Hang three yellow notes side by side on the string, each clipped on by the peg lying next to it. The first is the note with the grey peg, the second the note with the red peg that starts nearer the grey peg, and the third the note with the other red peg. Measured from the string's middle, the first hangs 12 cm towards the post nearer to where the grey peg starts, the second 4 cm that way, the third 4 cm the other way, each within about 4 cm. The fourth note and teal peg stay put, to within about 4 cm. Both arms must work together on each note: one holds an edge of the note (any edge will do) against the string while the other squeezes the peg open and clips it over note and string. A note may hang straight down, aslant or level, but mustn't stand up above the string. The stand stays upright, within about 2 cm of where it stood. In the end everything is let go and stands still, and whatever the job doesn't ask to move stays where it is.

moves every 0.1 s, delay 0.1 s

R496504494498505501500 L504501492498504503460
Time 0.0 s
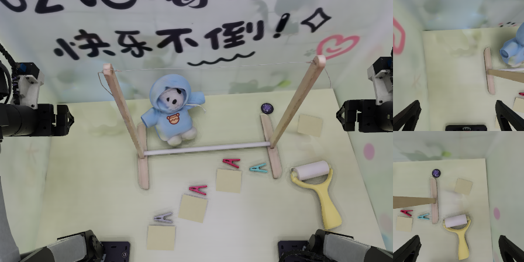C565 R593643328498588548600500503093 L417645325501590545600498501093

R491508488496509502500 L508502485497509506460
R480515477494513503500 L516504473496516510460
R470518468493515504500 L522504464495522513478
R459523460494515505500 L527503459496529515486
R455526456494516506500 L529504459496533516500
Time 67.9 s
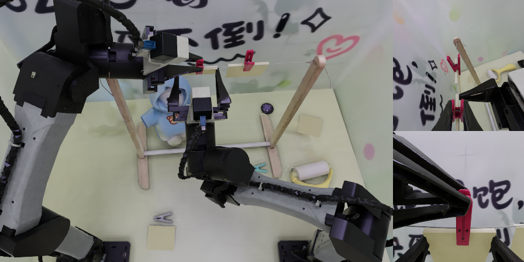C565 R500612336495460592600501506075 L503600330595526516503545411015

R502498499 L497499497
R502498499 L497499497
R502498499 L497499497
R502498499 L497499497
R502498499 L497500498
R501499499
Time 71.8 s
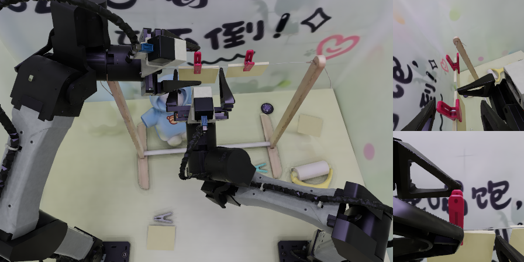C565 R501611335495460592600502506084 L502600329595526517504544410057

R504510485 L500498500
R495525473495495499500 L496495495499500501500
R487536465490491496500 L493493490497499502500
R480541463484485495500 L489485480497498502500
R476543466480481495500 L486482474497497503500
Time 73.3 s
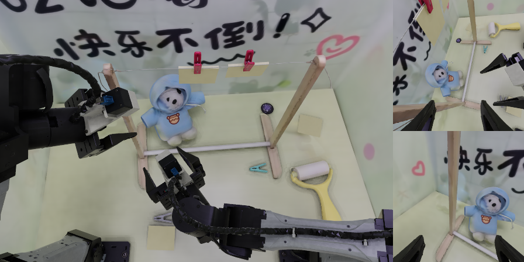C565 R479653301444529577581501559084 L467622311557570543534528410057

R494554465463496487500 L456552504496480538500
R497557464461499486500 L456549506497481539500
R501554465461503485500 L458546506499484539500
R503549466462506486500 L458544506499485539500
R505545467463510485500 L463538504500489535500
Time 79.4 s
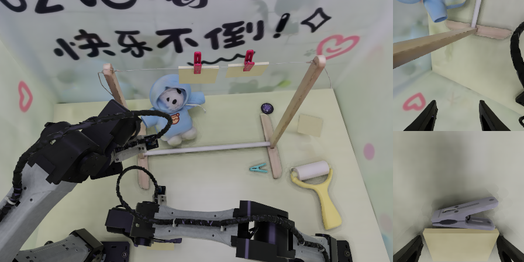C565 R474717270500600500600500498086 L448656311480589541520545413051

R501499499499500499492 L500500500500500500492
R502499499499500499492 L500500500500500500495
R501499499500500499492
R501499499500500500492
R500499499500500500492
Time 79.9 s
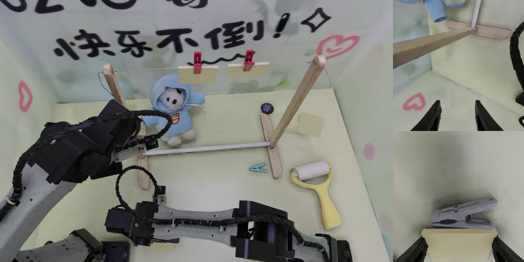C565 R474717270501600500600499498076 L448656311480589541520545413043

R500500499500500500495
R500500499500500500495
R505491500500500498506
R509482500500500496500
R506465504504498500500
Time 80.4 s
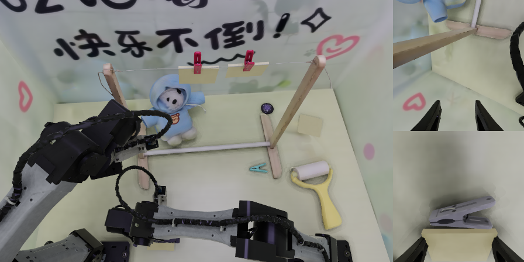C565 R476716269504600499600496498076 L448656311480589541520545413043

R499450509508497505500
R508440513516492512500
R515429517523488519500
R532429520521482521500
R536435523516478521500
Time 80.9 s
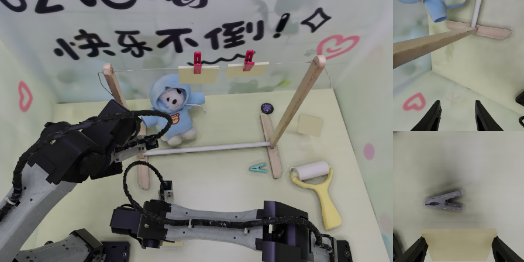C565 R485700272497599512600502505076 L448656311480589541520545413043

R536445533511476520500
R536452541508474519500
R534453550513474519500 L508506495497501498500
R531451550517472520500 L515513489494501496500
R528449550524472519500 L527525480489503494500
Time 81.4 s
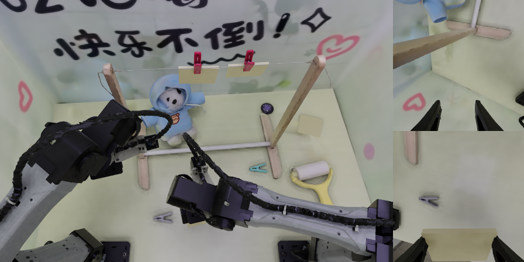C565 R505682287475595519594518530076 L450656310481589541519544412043

R526447552530474518500 L535536473485504493500
R524448551534477515500 L542549465481505494500
R523449550537480512500 L547555461479504494500
R520453544535484509500 L549559459480503496500
R517456540533487507500 L548559459481502496500
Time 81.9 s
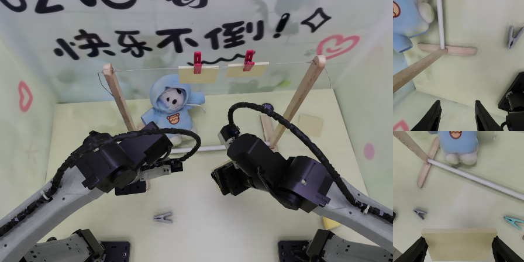C565 R521667307458581540583517553076 L466672298490597522510523403043

R512462532528490506500 L544561459482499499500
R509466527524492506500 L540563460484498500500
R505472519519495506500 L531561465487496502500
R502475514515497506500 L523559470489495503500
R498478509512497506500 L512549479492495504500
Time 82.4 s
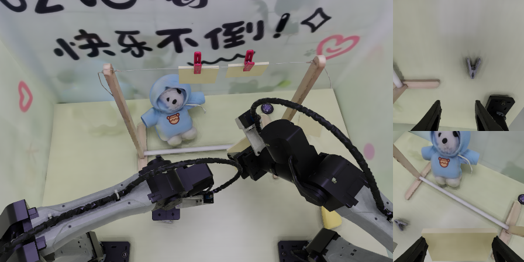C565 R528662315456572553580505560076 L482696284488599504505505400043

R496480508510498506500 L505543484495496504500
R495482507509498507500 L496533488496498504500
R495482506509498507500 L489525489497498505500
R495482506509498507500 L489516492497498505500
R495481505508498507500 L490510493497498504500
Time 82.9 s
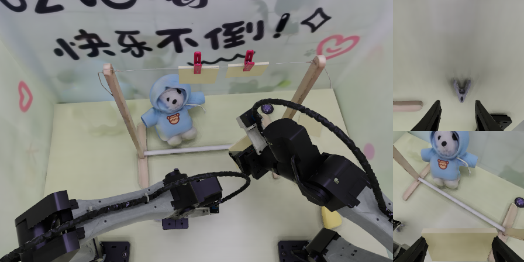C565 R528661316455571554579504561076 L484707281485599501506502400043

R494482505508499507500 L491507494497499504500
R495487505506499505500 L490506493498499504500
R496493504504500503500 L489505493498499504500
R497497502 L489505493497499504500
R498499501 L490504494498499504500
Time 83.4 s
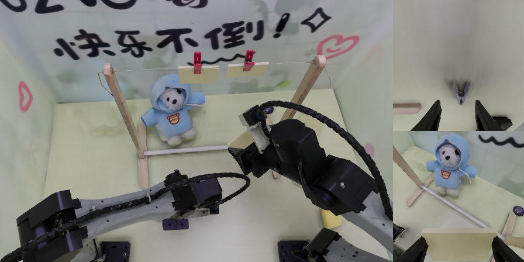C565 R527657317450564558578504562076 L483708280484599500506501400043

L493502496498499503500
L494501497499499503500
L495501498
L496501498
L498500499
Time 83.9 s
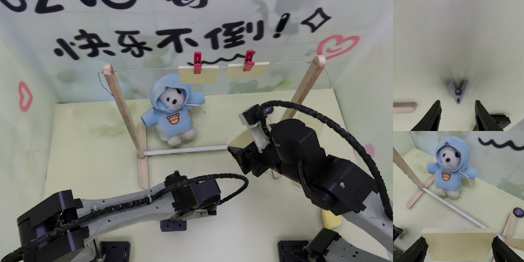C565 R527656317450564559578504562076 L482709279482598498508500400043

hold
hold
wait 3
L502504502501500498500
L503508503
L503514503
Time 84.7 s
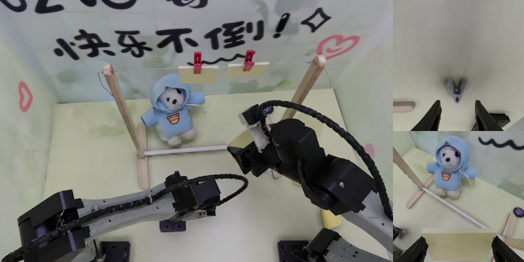C565 R527656317450564559579505562077 L481709279481598498507499400043

L503517503
L503516503
L504513503
L505511503501500497500
L505510503
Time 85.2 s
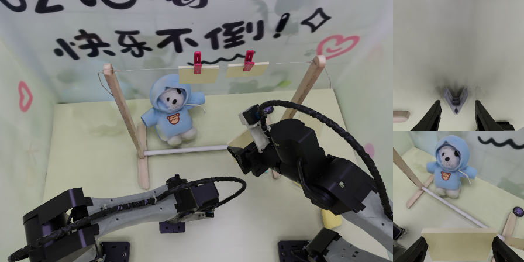C565 R527657317451564559579504561077 L480715279481598498507499400043

L503509502
L502508502
L502506502
L503504502
L504503502
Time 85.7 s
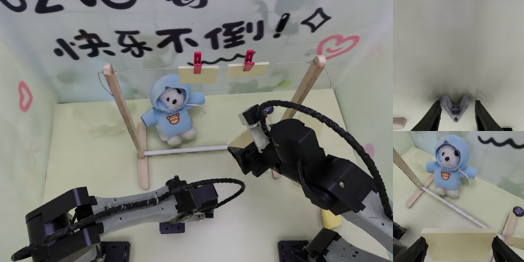C565 R527657317451564558579504561077 L480717279481598498507499400043

L503502502
L502502502
L502502501
hold
hold
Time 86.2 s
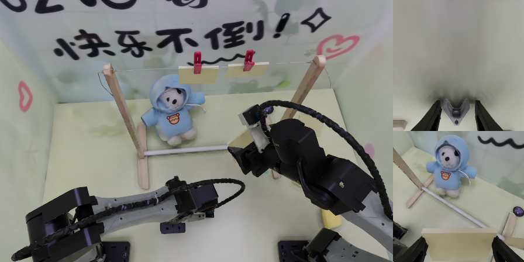C565 R527657317451564558579504561077 L481717279482598499507500400043

hold
hold
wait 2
L499500500499500501495
L500500500499500501495
L500499500500500501492
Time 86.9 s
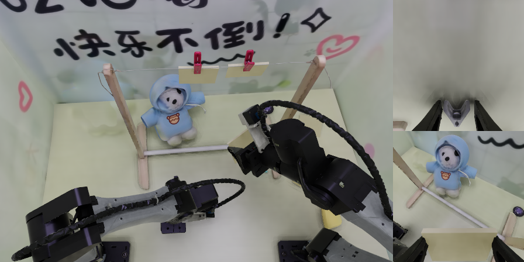C565 R527657317451564558579504561077 L481718279483598498508500400039

L500499501500500501492
L500499501500500501492
L500499501500500501492
L500499500500500500492
L500499500500500500492
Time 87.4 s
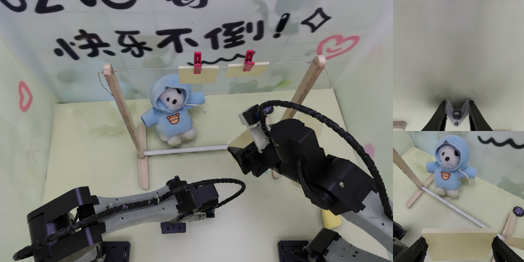C565 R527657317451564558579504561077 L481718279482598498508500400026

L500499500500500500492
L500499500500500500492
L500499500500500500492
L501499500500500500492
L501499500500500500494
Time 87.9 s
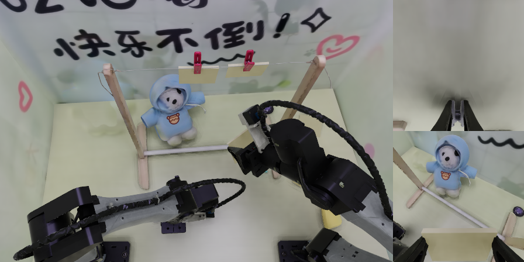C565 R527657317451564558579504561077 L481718279482598498508499400015

L501499501500500500494
L501499501500500500495
L501499501500500499506
L495489497499501502500
L490479494497501504500
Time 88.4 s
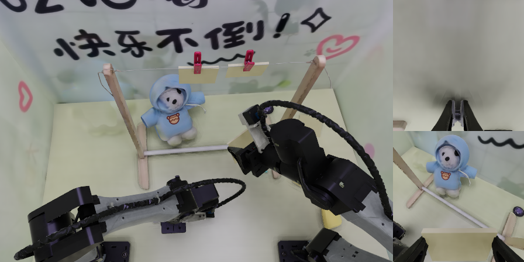C565 R527657317451564558579504561077 L481717279481598498507499400015

L493461493494500501500
L498446492492499496500
L505430495489497486500
L508423497487495479500
L508419499487495473500
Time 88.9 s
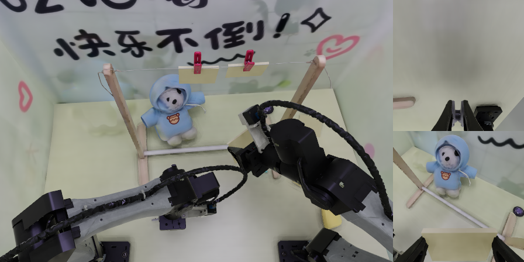C565 R527657317451564558579504561077 L483697279491599490510491401015

L508419500489496471500
L509420501493498468500
L511420502497500467500
L512419503502502466500
L513417505505503465500
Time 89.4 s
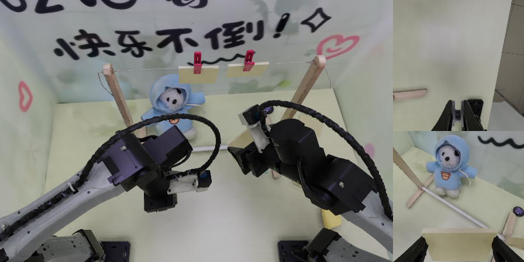C565 R527657317451564558579504561077 L487666284531594486512482402015

R498494506506500498500 L511415507509504464500
R496488511513501496500 L510414508512505464500
R489478515521501494500 L508413509515506464500
R484470519528502493500 L508412509518507465500
R478462520534504492500 L506412512522507466500
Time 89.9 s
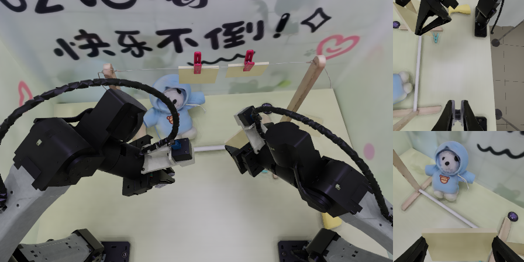C565 R524654318453559566578492563076 L489634291566575500507494400015

R475455521538507492500 L504411514525508467500
R474451519539511493500 L502414519528507470500
R475449518538516494500 L501418523530506473500
R477449516536521497500 L501430527528506478500
R479448513534525499500 L500438529527505481500
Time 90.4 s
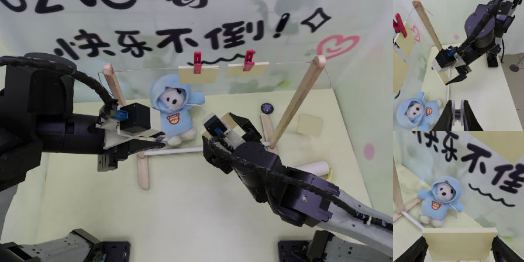C565 R509643322462531587577458549076 L487604300586547518508522403015

R478446509530527506500 L499448530524504485500
R478445505526527512500 L498456529521504488500
R478445502521524520500 L498464528517503491500
R479448500517521525500 L498472528514503493500
R481450501514517530500 L499480525511503495500
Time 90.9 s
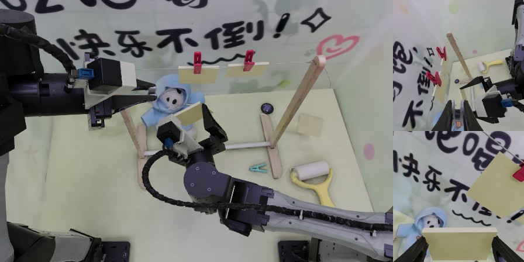C565 R493630323483501599588455515076 L484591313591533526512538408015

R482452502512513533500 L499484522509503496500
R484459504512508533500 L499488516507502497500
R485465504512505532500 L499491512506502497500
R486474504512501527500 L499492508505502497500
R486480504513499522500 L499492507505502497500
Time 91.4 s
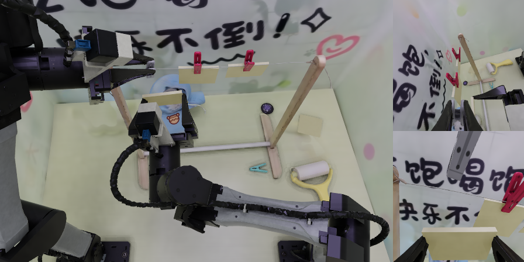C565 R482617325497483599600490501077 L483590321591531527513541410015

R489486504512497515500 L500491505505502498500
R490488504512496510500 L501491502505502498500
R492492505510497505500 L501492500505502498500
R492495505508497501500 L501493498504501498500
R493497505506498499500 L501493498504501498500
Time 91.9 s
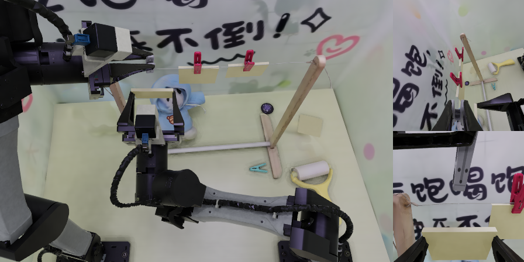C565 R479615325498473596600506503077 L483590323591531527513542410015

R495498505504499497500 L500492498505501498500
R496498505504499497500 L500490496505501497500
R496499505503499496500 L500491496505501498500
R495500505503499496500 L500493498503501498500
R495500506503499496500 L500496500
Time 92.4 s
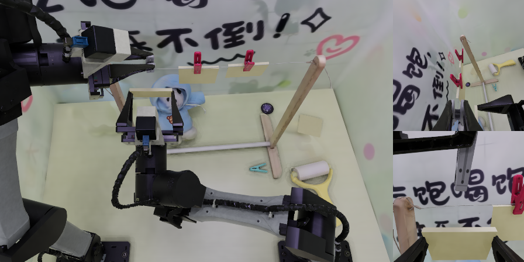C565 R478614325498471596600507504077 L484588322592528527512545412015

R495501505502500496500 L500499502
R496501503501500497500 L500500502
R497500501 L500501502
L500501502
L500502502
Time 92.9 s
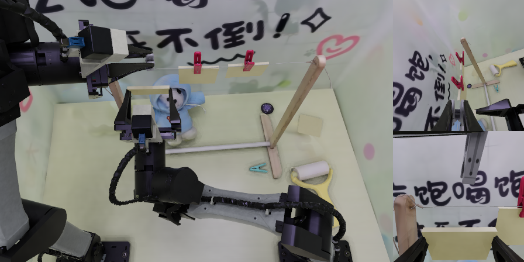C565 R477614326497469595600504505077 L484587322592527527512546412015

L500503502
L500503502
L500503502
L500503502
L500503502
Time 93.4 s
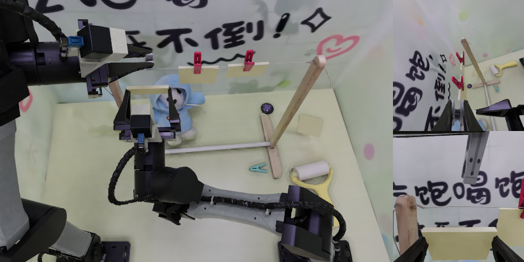C565 R477614326496470595600503505077 L484587323592527527513546412015

hold
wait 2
R502500505501500500500 L500502500
R502499510503501500500 L499502501
R502499517505501500500 L499504503500501500500
R501499521507501500500 L499505504
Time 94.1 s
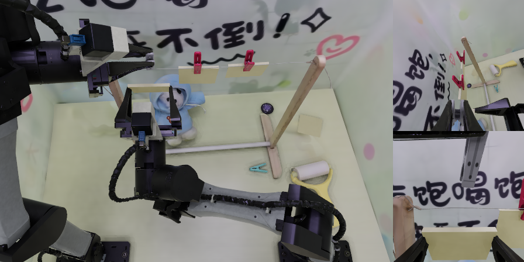C565 R478614329498468595600503503077 L483588323592527527513545412015

R499496519508500500500 L499508505
R499492515508499501500 L498506503503502500500
R499489507507498501500 L498502501505501499500
R499489501506498501500 L497498498508502499500
R499491498504498501500 L498496496508502499500
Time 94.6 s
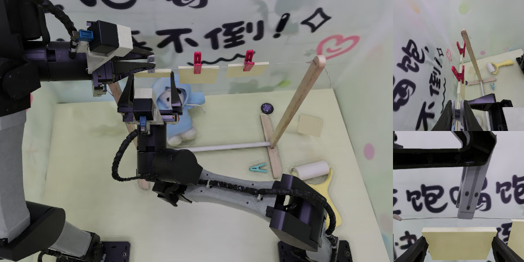C565 R478613336499462593600502502077 L483595327592530525513538408015

R499493497503499501500 L498494497509502499500
R499496498 L499494497508501499500
R500497498 L499494496507501499500
R499499498 L500492495507501499500
L500490494507501499500
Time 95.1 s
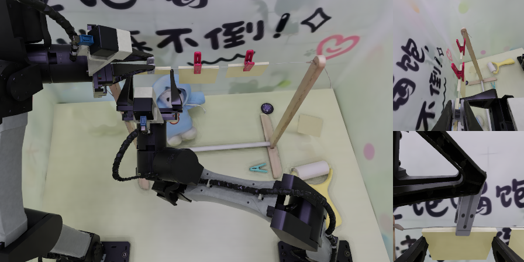C565 R478611335499461592600503503077 L482596327592529526513540409015

L500491495506501499500
L500492495506501500500
L500493495505501500500
L500495496504501500500
L500496498
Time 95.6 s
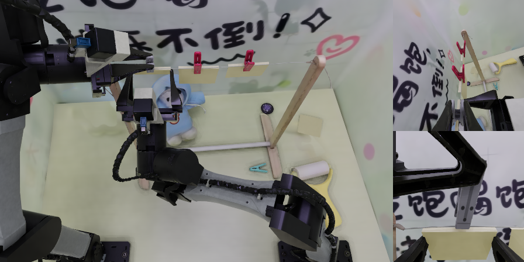C565 R478611335498460592600503503077 L482594327592528526512544411015

L500497498
hold
hold
hold
L500501499
L500504499
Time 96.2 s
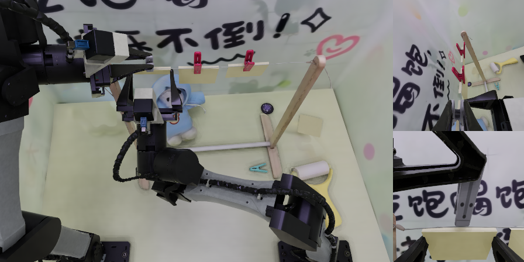C565 R478611335498460591600503503077 L482593326593527526512546412015

L499507501
L499511504
L498514508
R500500500 L498516510
R500499500 L497515510
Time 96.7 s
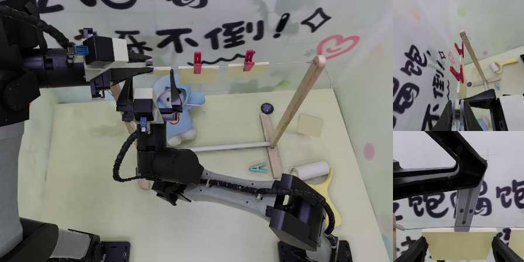C565 R478611335498460591600503503077 L482596326593527526512546412015

R500499500 L498513508
L498508506
L498506504
L499504503
L499505503
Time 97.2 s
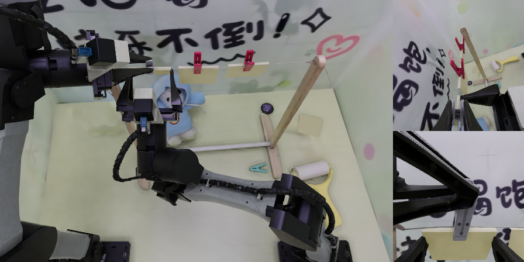C565 R478611335498460591600503503077 L481598328593526526512547412015

L499505502
L499506502
L499505502
L499503502
hold
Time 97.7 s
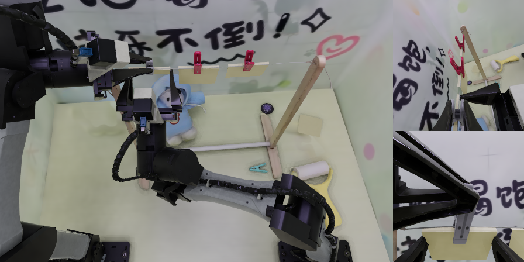C565 R478611335498460592600503503077 L481599328593527526512546412015

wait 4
R501498499 L500501501
R501497499 L500502501
R501497499 L500503501
R502497499 L500503502
R502497499 L500503501
R502497499
R502498499
R502497499
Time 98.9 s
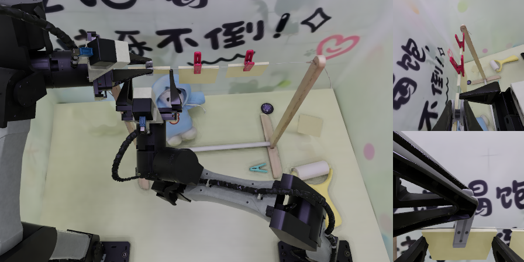C565 R478611335498460592600503503077 L481599328593527526511545411015

R502497499
R502497499
R502497499
R502498499
R502498499
R502498499
R502498499
R502498499
R502498499
R502498499 L500500501500499500534
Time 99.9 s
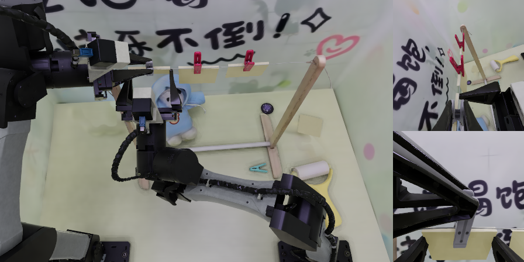C565 R478611335498460592600502503077 L481599328593527526512545412015

R502498500 L500500501500500500534
R502498500 L500500501500500500521
R502498499
R502498500
hold
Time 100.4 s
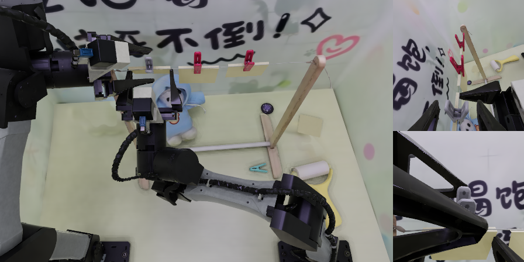C565 R478610335498460591600503503077 L481600328593527526512546412048

hold
hold
hold
hold
hold
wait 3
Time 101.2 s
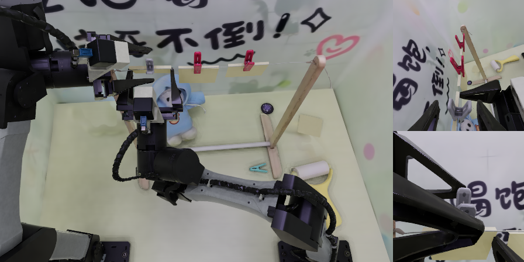C565 R478610335499460591600503503077 L481599328593526526512546412048

hold
hold
R500501500500500500514
R500501500500500500509
hold
hold
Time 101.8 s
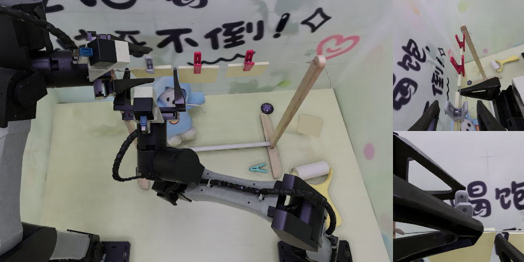C565 R478610335499460591600503503086 L481599329593527526512545412048

hold
hold
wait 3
R502504494499500501500 L498498494497500501500
R504507488499501502500 L496496489494500501500
R503515477497499502500 L494486482496500501500
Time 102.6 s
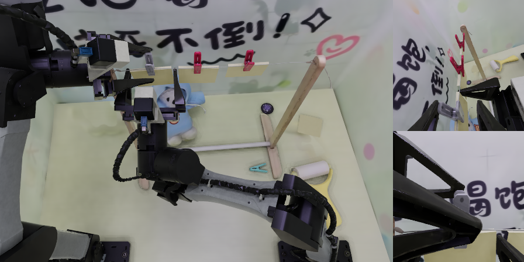C565 R479611335499460592600503502086 L481598328593527526512544411048

R501520467495496501500 L493481476497501500500
R503526465493494500500 L491486463499502500500
R506528468492494500500 L490496451499503500500
R509524477493495501500 L488504449498503500500
R509522483495496501500 L486502449499504499500
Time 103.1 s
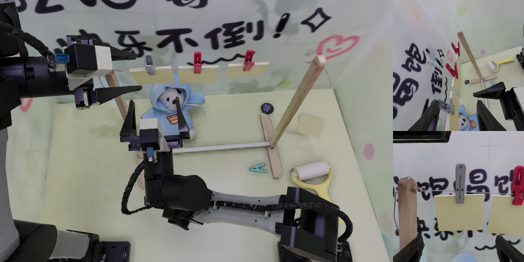C565 R480622322491468594600499509086 L476593316592529527512544411048

R506517488496497500500 L488499464500503498500
R503513490497497500500 L491500478499502498500
R500507493 L497502489498502499500
R499504495 L500503492498502499500
R497502497 L502501493499503499500
